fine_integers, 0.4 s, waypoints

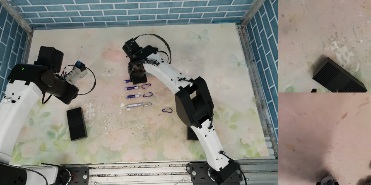R 419 14 15, 6 24 -97, -98 -19 -10, 13. L 302 245 157, 14 -9 -99, -60 -80 -1, 21. Camera 52 -13 828, 35 0 -94, -3 -100 -2
41891,1393,1496,-22621,18357,1590,1286,30200,24524,15701,29281,-9722,2512,2090

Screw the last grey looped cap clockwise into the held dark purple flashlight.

41992,1268,1491,-22467,18523,1464,1337,30186,24526,15683,29281,-9722,2511,2034
